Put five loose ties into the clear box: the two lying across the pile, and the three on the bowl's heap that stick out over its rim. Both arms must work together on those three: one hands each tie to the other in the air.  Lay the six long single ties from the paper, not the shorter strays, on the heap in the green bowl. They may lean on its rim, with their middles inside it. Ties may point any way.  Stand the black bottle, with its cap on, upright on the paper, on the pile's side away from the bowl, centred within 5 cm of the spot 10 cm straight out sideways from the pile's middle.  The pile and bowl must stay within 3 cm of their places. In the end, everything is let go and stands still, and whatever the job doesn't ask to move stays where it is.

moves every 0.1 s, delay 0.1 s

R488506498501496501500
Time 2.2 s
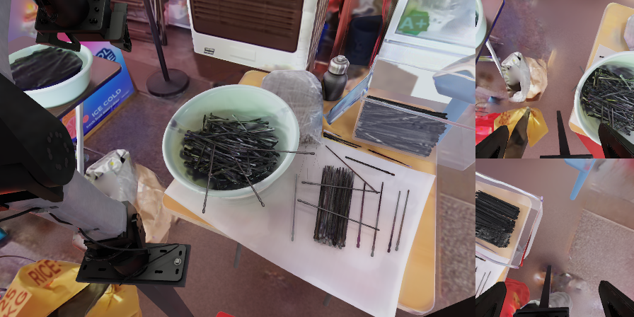C551 R661569360505589545600499490092 L438568375504588547600499494092

R477513496502492501500
R467517493504489502500
R462515490505488503500
R460514490506488504500 L505505494
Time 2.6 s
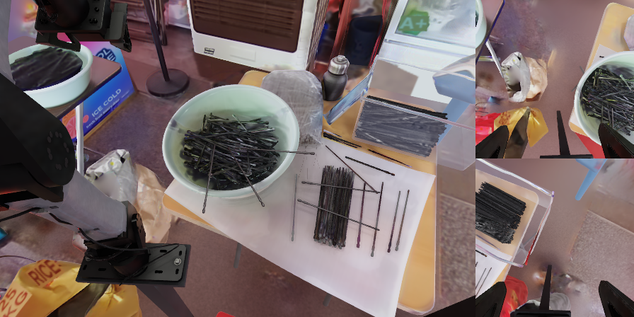C551 R654575359501589546600500499092 L438568375504588547600499494092

R460515491505488504500 L510511488499500500500
R460517491504488504500 L514513483499500500493
R461517491504488504500 L516508480502500501493
R461517491504489505500 L515508480503499501492
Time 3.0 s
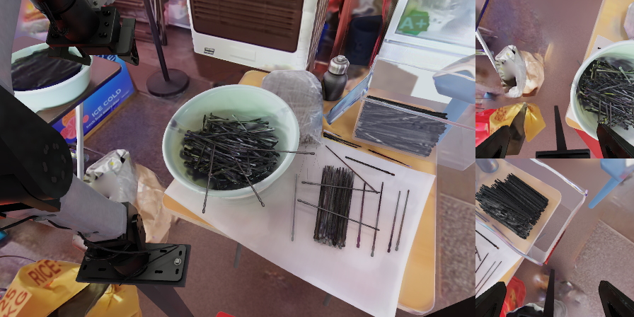C551 R643580357493587549599501513092 L441574372505590542600497493089

R462517490504489505500 L515509480502499501495
R462518490504489505500 L514511480501498501494
R463518490504489504500 L513512481
R463518490503489504500 L513512482501497501494
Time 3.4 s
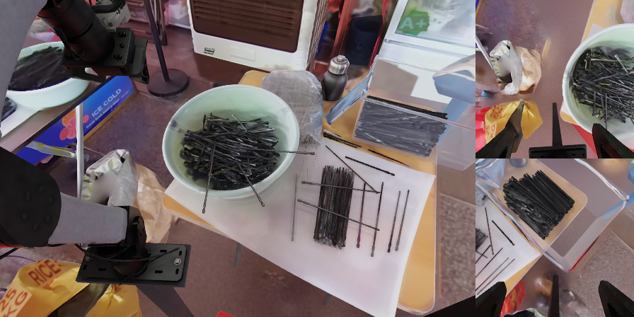C551 R628587354480584551595504530092 L447579364506591541600498491079

R465518491503490503500 L513511481501497501495
R465519491503490503500 L512511482501497501493
R467519491504491503500 L512512482502497501495
R468519491504491503500 L512512483502496501494
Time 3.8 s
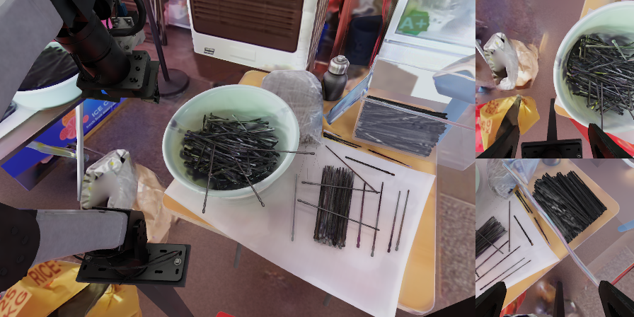C551 R614594351468581550589506546092 L453585357505592539599498490070

R468518491504491502500 L512512483502496501500
R468519492503491502500 L511512484502495500494
R468519492503491502500 L511512484502495500500
R469521493503491501500 L511512484502495500494
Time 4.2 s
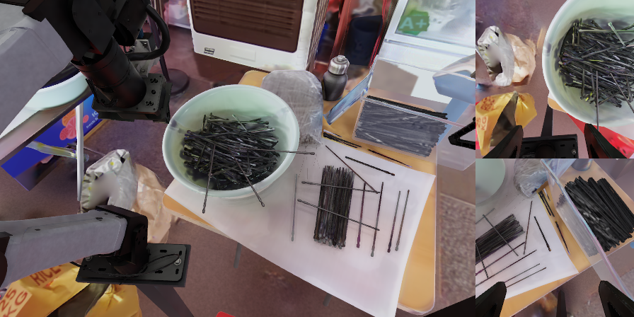C551 R602600348458577548581507558092 L458591350505593537599499489063

R468523492502491501500 L511513484501495500500
R468524492502491501500 L511513484501495500494
R468524492502490501500 L511513484502494500495
R468523492503490500500 L510513484502494500494
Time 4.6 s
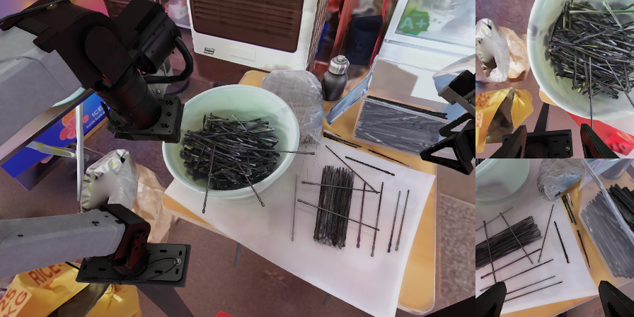C551 R589607346449573545572507569092 L464596344505594535599500487055

R468523492503489500500 L510513484502493500500
R468523491503489500500 L509513484502493500494
R468524491503489500500 L510514484502493499495
R468524490504488500500 L509514485501493499493
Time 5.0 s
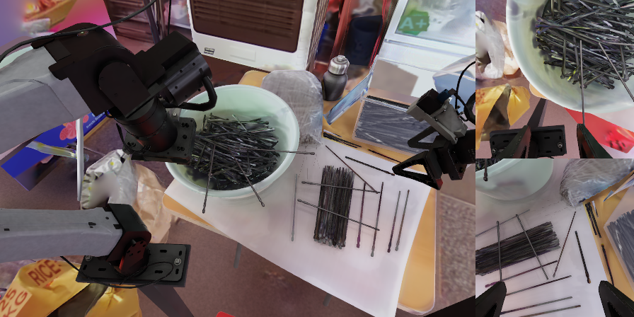C551 R577614344442570541563507578092 L469602337504594533599501487047

R468525490504487500500 L510514485501493499500
R467525489504486499500 L512514485501494499494
R467525488503486499500 L513515485501494499500
R478517490502489499500 L508509493502494499500
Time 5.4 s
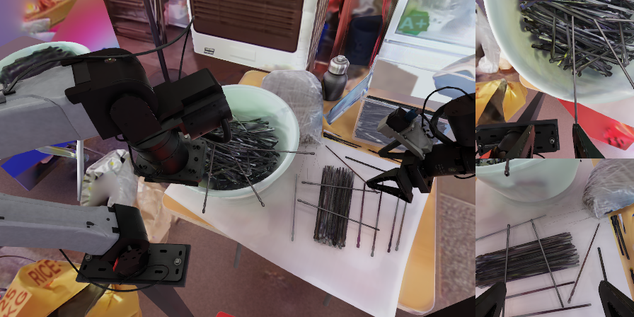C551 R567620342436567537554504584092 L473607331503595532599501487040

R480513491502490500500 L508507494503494499500
R477509492503490502500 L509507494503495499500
R476511491503489501500 L509508493502496498500
R483507493502492500500 L506505497502496499500
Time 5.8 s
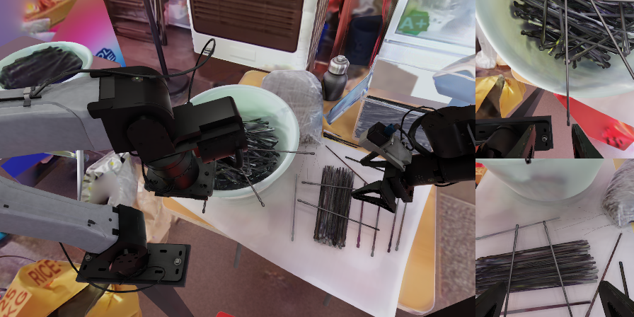C551 R559627340433567532545502589092 L476611326501595531599502490038

R484502495502493502500 L505504498502497499492
R481498497503493503500 L506504498502498499492
R481499496503493503500 L505504498
R482498497503493502500 L504503498
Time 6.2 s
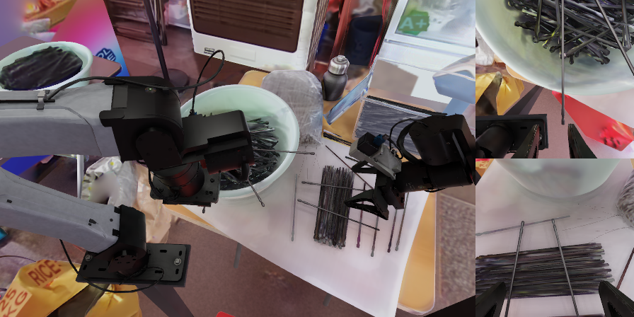C551 R556630339432567529540502591092 L478613324501595530600501492031

R482495498503494503500 L504503498
R482493499503494504500 L505503499
R482494498502494504500 L505503499
R483494498502495503500 L504502500
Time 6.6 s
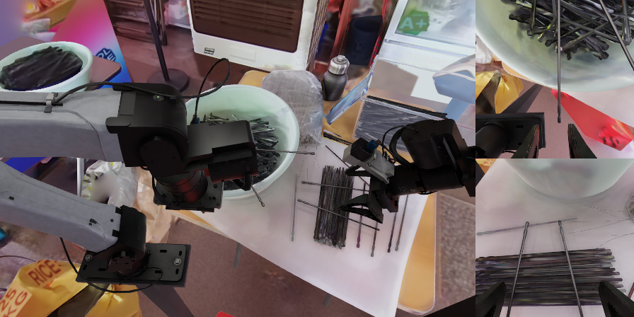C551 R553632338430567527537501593092 L479614323501595530600501492031

R485493498502496503500 L502501501
R487491499502496503500 L502500502
R489491500502497503500 L502499503
R489491500502497503500 L502499503
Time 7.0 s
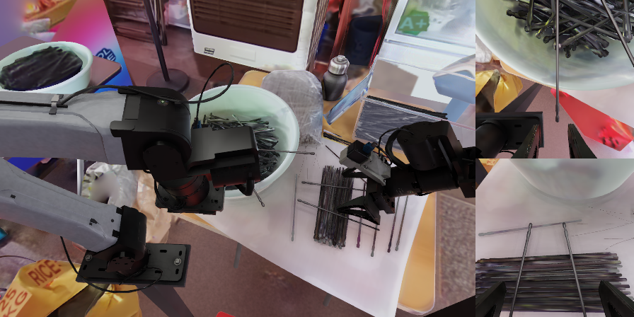C551 R552633337430566525534501594092 L480615322501595530600501493031

R490491500502498503500 L501499503
R490491500502498503500 L501499503
R492493500502498502500 L501499503
R495496500 L501499502
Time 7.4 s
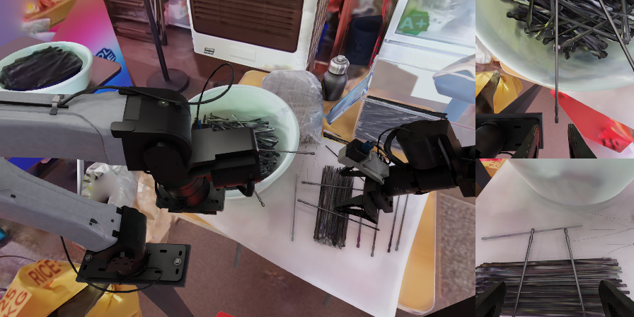C551 R550632337428565525533500594092 L480615322501595531600501493031

R498499500
hold
hold
hold
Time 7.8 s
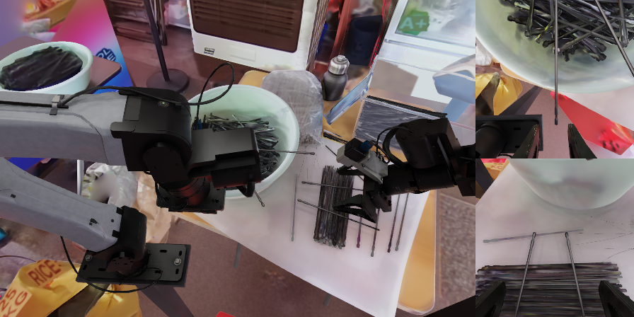C551 R549631337428564525532500595092 L480615323501595532600501493031

R496509500 L502511504
R493519499499499500500 L503521508500501499500
R495526499 L500527509
R497526499 L497526510499502502500
R499516499 L496517507499502503500
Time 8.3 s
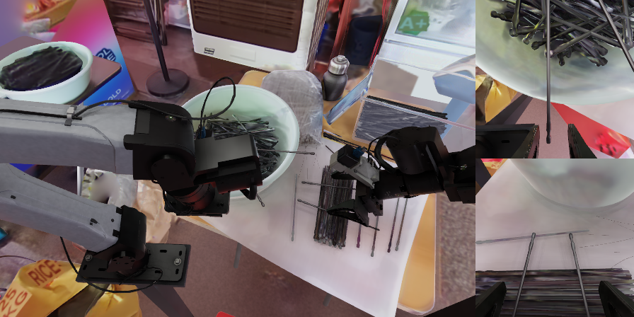C551 R546636337427564524531500595092 L482622325505594533600497494031

R502509498 L495508503499502503500
R503505499 L498502501499502502500
R503505499 L499501501
R503505499 L499501501499501501470
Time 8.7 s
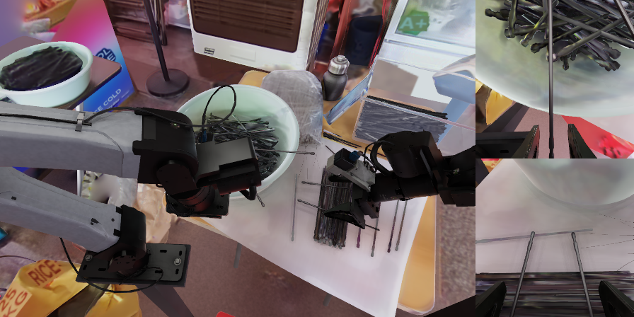C551 R546638337426563524531500595092 L481624326503594533600499493031

R503505499 L499501501499501501470
R503505499 L499501500499501501491
R503505499
R503505499
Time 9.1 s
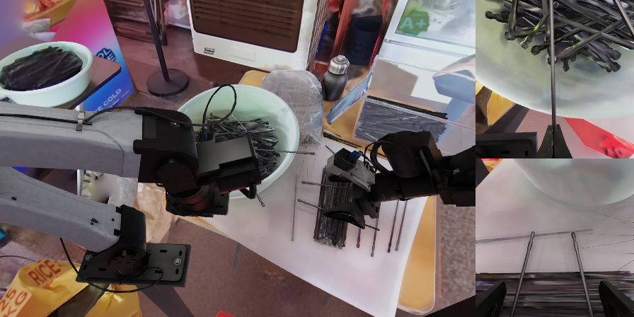C551 R546638337426563524531500595092 L481624326503594533600500492003

R503504499
R503505499499500499460
R503506499500500499460
R503506499500501499460 L500488498
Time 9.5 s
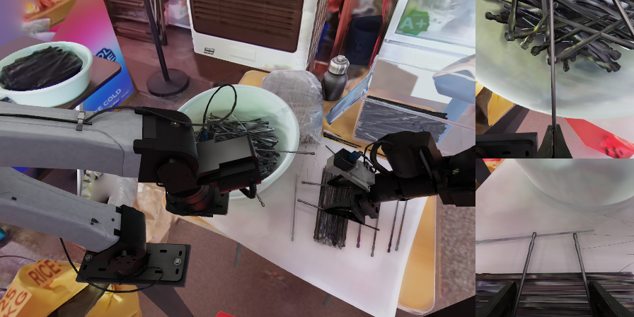C551 R545638337426563523530501595062 L481625326503594533600500491003

R504506499500501498460 L500475498
R505506500500501498460 L503460499
R506506502500502498478 L509450501500500495498
R507506502500502498500 L509461501501500494498
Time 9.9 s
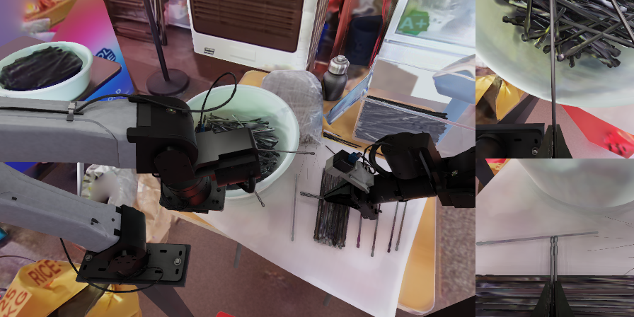C551 R544638336425562522529501596005 L479618325499595532600504491003

R507506503500502497500 L508476501501500495498
R507506502500502497500 L505487501501500497498
R506505502 L505490501501500497498
R506505501 L505490501501500497498
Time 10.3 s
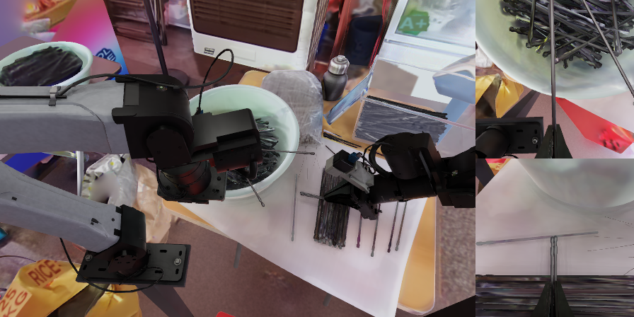C551 R544638336425562522529501596005 L480613325501595532600502492003

R505505501 L505490501501500497498
R505505500 L505490501501500497498
R505492501 L504492501
R505481501 L502495500
R509467505500501500496 L500498500
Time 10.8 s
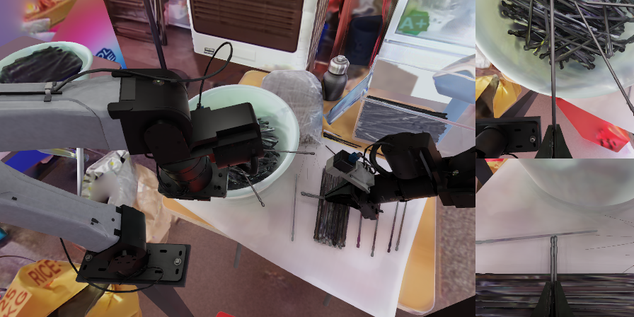C551 R545638336426563522530501596005 L481611326503595532600500492003

R508455510500501503496
R504451513500500506496
R503444519501500510496
R503439523502499513496
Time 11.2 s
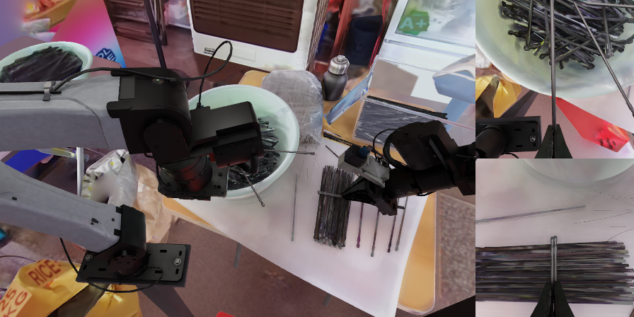C551 R554637336435573522534502594005 L481610326503595532600500492003

R500436523502498514496
R501435522502496514496
R503435521502495514496
R503438520503495514496
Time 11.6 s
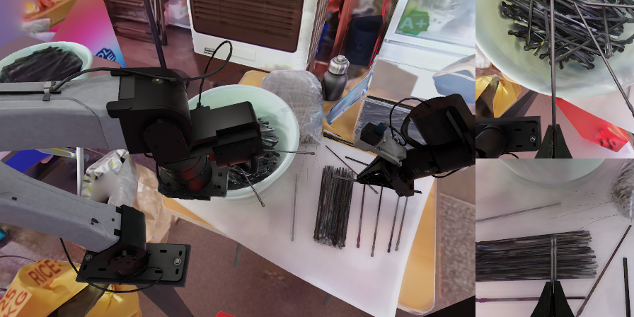C551 R563629343437575522539507592005 L481610326503595532600500492003

R503436521503495515496
R506435521503495514496
R505437520504495514496
R504435520505495515496
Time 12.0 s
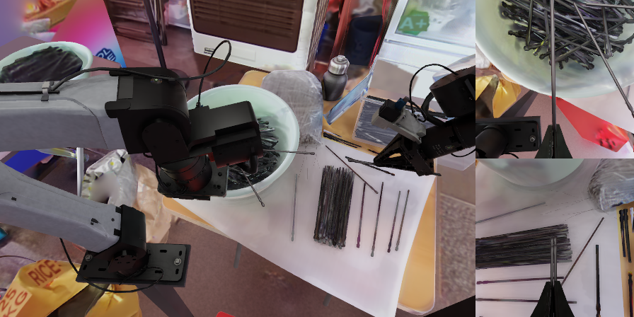C551 R571621349437575519542512590005 L481610326503595532600499492003

R504438518505494514496
R504441518506494513496
R500444515507494513496
R498447513508494513496
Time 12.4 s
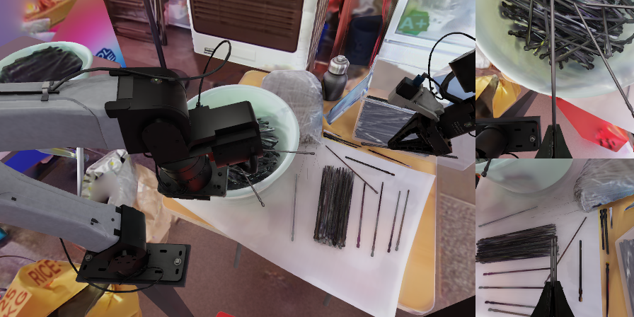C551 R577615354435574517543517588005 L481610326503595532600499492003

R497449511508494512496
R497451511508495512496
R495452510509495511496
R495454509508495511496
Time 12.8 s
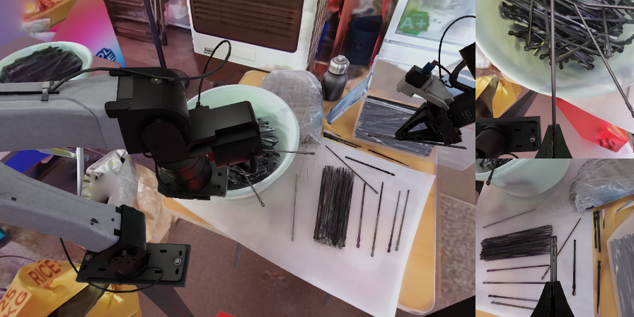C551 R580611356434574516543519588005 L481610326503595532600499492003

R495455509508495511496
R496456510509496511496
R495457510508496511496
R494459508508496510496
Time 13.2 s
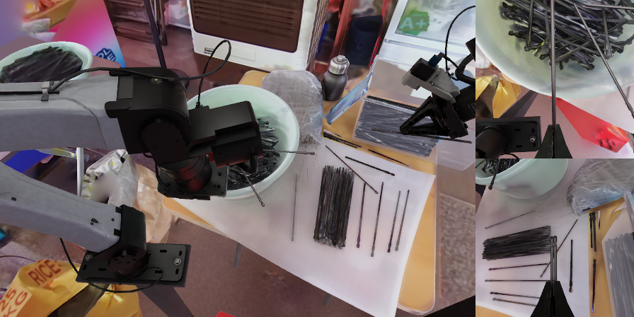C551 R582608358434573515543520588005 L481610326503595532600499492003

R492460507509496510496
R491464505509496510496
R491465505508496509496
R491465505508496509496
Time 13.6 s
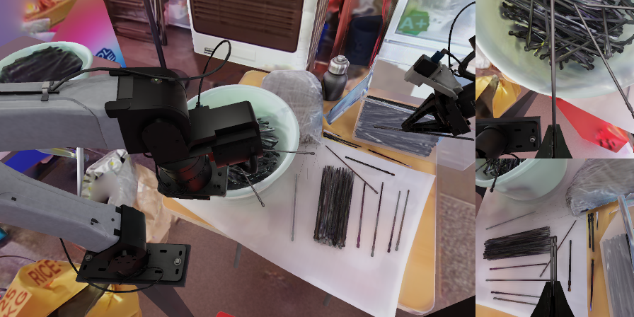C551 R582607358433573516543520588005 L481610326503595532600499492003

R491465505508496509496
R493469504507496508496
R496479502505497506496
R497489501503498504496
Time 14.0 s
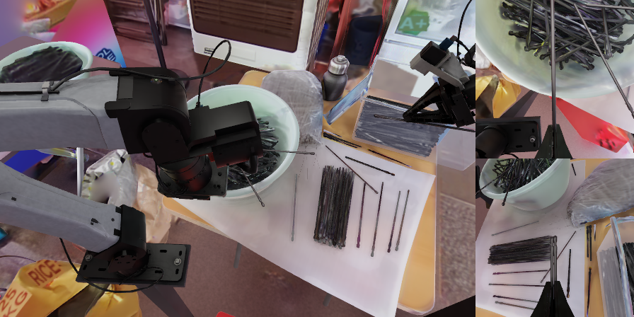C551 R581601359429569517540519590005 L481610326503595532600499492003

R499497500
hold
hold
hold
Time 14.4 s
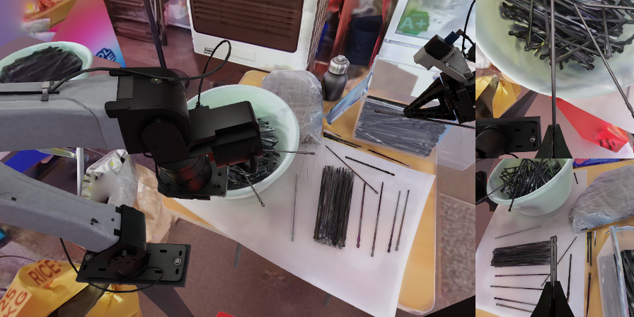C551 R580598359426565517537518591005 L481610326503595532600499492003

R509501512498502499496
R517502523496502500496
R521502532495502500496
R521507533493501500496
R520508532493500500496
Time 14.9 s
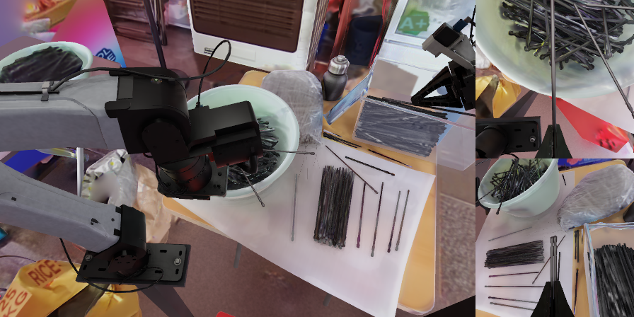C551 R586597367427566519542520589005 L481610326503595532600499492003

R520507533494499501496
R519513533494499501496
R518521531494499502496
R517530527493500501496
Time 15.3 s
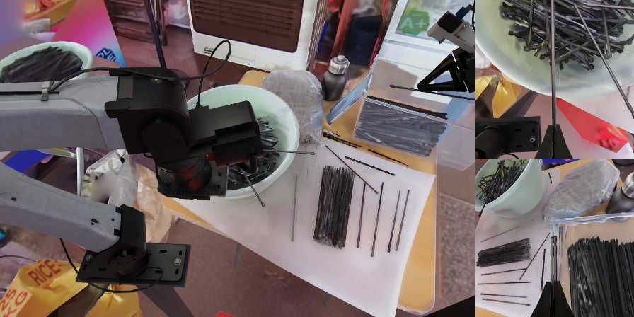C551 R594598379427566518544525586005 L481610326503595532600499492003

R516534524492500501496
R512537520492500501496
R510540517493499501496
R505538510495499501496
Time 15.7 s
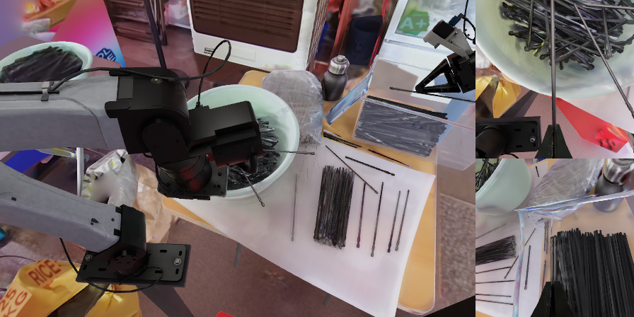C551 R600607388427567515546531583005 L481610326503595532600499492003

R501535505497499501496
R498525499497499501496
R498524492494499500496
R499522491493499500496 L511498501500498497498
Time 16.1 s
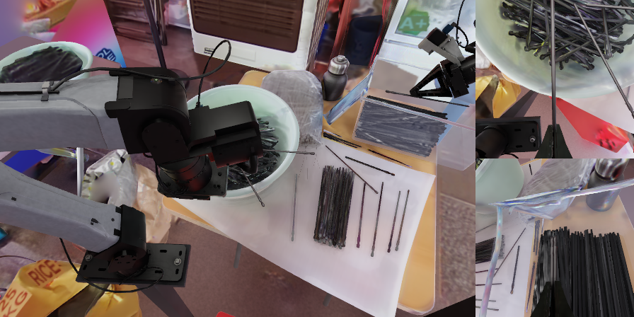C551 R601612392426566517545529584005 L481610326503595532600499492003

R499521492493499500496 L521497501500497495498
R499520492493499500496 L530496502501495493498
R499520492493499500496 L537493502501495491498
R500516493494500500516 L539490502501495490498
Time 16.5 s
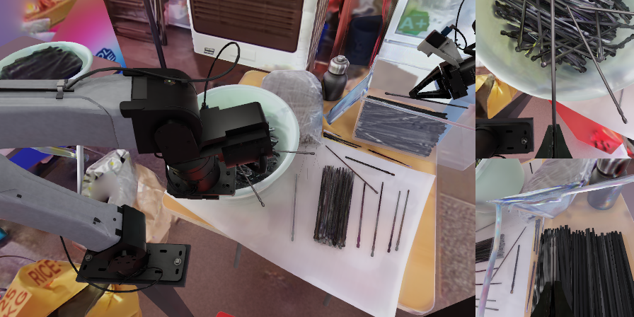C551 R601614391426566515545531584005 L486611326505594533600496495003

R500508495496500500516 L539490502501495490498
R501487495498500500511 L538490502501495490498
R502470494 L538491502501495490498
R502467499 L529492501501496492498
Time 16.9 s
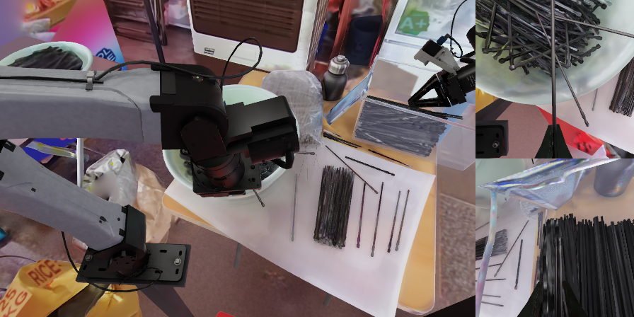C551 R601617387427567510545537581019 L497609327512593534599487500003

R493457502505504502500 L526493501501496493498
R485451495502509504500 L527492501501496493498
R479448490499512505500 L529492501501497492498
R472454483496513506500 L533491501501496491498
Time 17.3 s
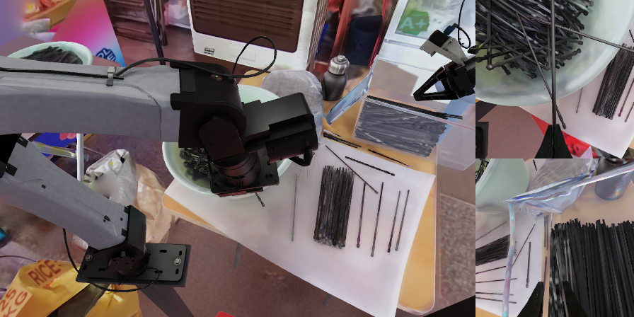C551 R600609387426566513548538579019 L504608328516592535598481505003

R468466477492514505500 L536491501501496491498
R478480482491511503500 L529492501501497493498
R478484482491512502500 L529493501501497493498
R475486482492514502500 L533492501501496492498
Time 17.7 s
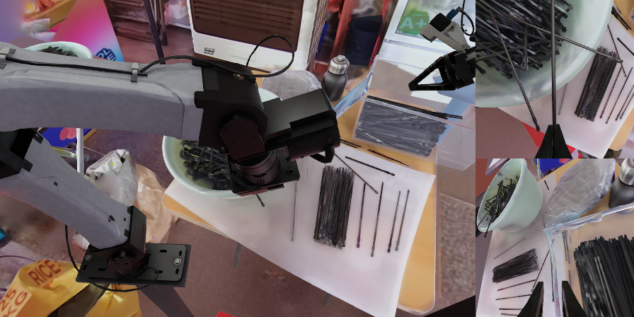C551 R590599382423562516551544573019 L512607328521591537596474508003

R468485476491517503500 L540491501501495490498
R466484474489519505500 L540492501501495490498
R469487475488521505507 L540491501501495490498
R470491477487522505507 L540491501501495490498
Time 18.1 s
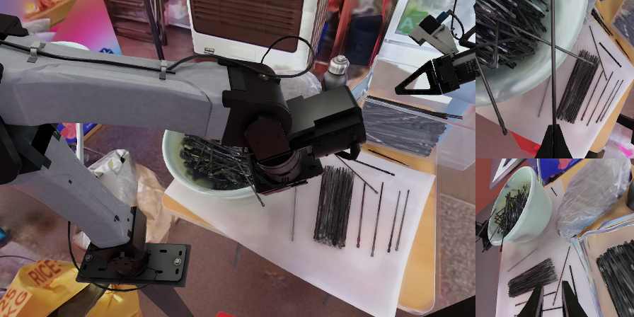C551 R579596374422559520556551565021 L522606329527588539593466513003

R470493478487522504505 L540491501501495490498
R471494479488522504500 L540492501501495490498
R472494480489523504500 L540492501501495490498
R472493482490523504500 L540492501501495490498
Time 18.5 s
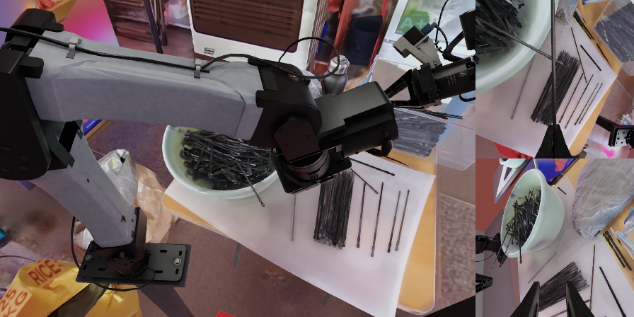C551 R566596365422558524561561551027 L533604330533585541589457517003

R484492491493519503500 L529494500501496493498
R487491494495518503505 L527494499501497494498
R487491494496517504505 L527494499501497493498
R485491492497516504500 L529493499501497493498
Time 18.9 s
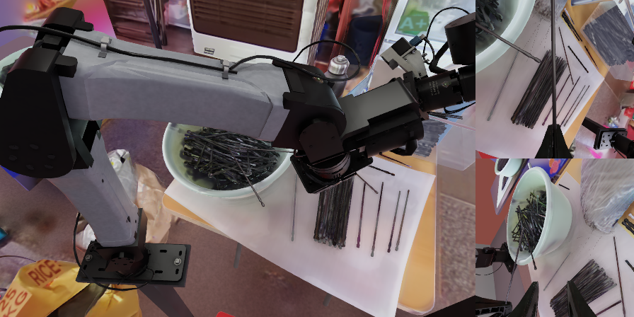C551 R558597359424559528565566537030 L541603331537582544585451521003

R491492495497513503500 L521496499501498495498
R494493498498512502500 L520496499501499495498
R494493499499511502500 L519496499501499496498
R492492498500510502500 L520496498500499496498
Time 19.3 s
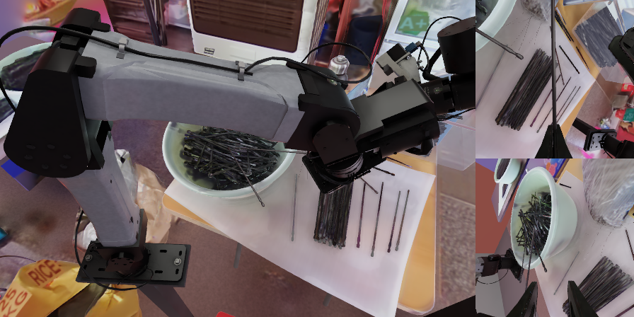C551 R553596356426559532567569529031 L545602331539580546582447523003

R493492499500510502500 L518496498500499496498
R493493500500509502500 L517497498500500496498
R493493501500509502500 L517496497501500496498
R493493501500508502500 L517497497501500497498
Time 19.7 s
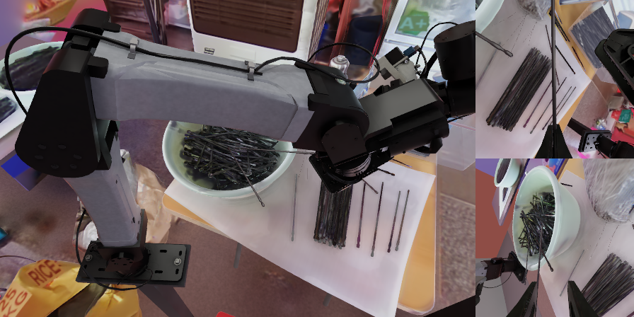C551 R551596353426559534567570525031 L548602332540579546580445524003

R493493501500508502500 L517497497501500497498
R494491503501507502500 L515497498500500497498
R496490505502506502500 L512498498
R497490506502505502500 L511498497
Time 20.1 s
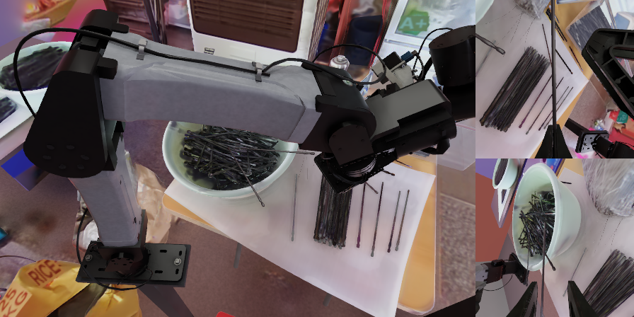C551 R549597352427559535568570522031 L550602332540579547579444525003

R497489505502505502500 L511498497
R497489505502504502500 L511498497
R497489505503504502500 L511498497
R497489505503503502500 L508499498
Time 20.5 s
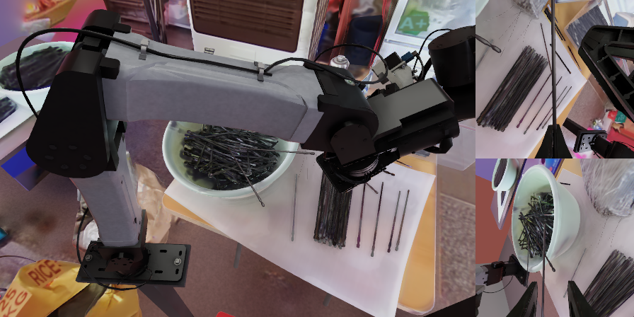C551 R549597352428559536568570520031 L551601332541578547579443525003

R498491504502503502500 L504500498
R499493502 L502499499
R499496501
R499497500
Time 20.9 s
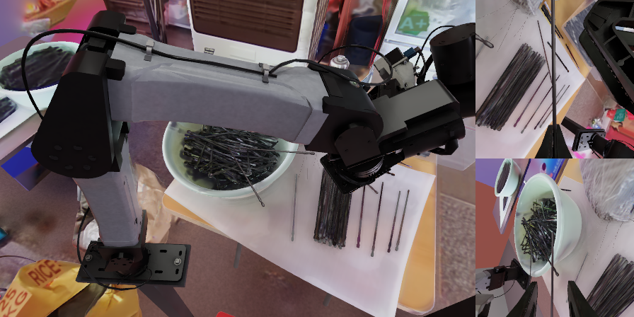C551 R549595353428558539568571520031 L552601331542578547578443525003

hold
hold
hold
R495505502
R490510504499499500500
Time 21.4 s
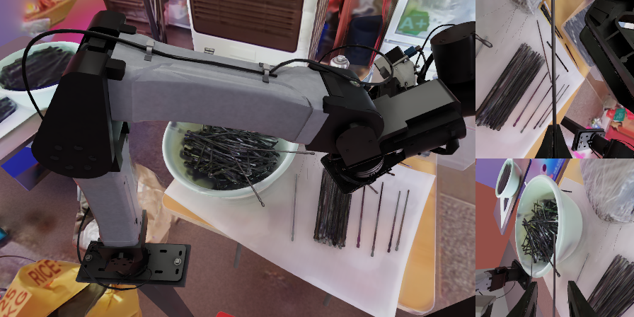C551 R548594354428557540567571520031 L553601331542578547578443524003

R488514505
R491514504
R492510503
R492506503
